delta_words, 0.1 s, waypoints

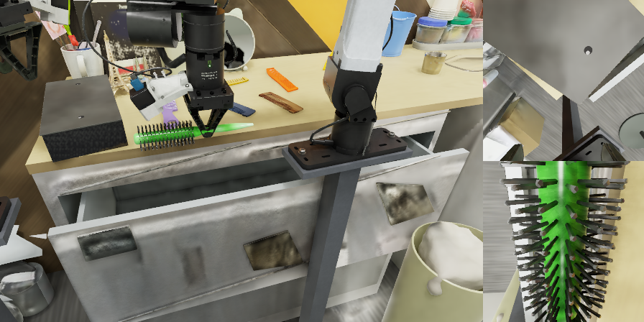R -61 263 483, -5 100 7, -31 -9 95, 7. L -334 149 464, 3 100 7, 88 0 -48, 58. Camera 302, 0 56 83, 100 1 0

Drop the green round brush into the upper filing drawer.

R right 11 down 58 away 1 tipaway 5 cw 2 tipright 1 close 7 L right 0 tipaway 0 open 1
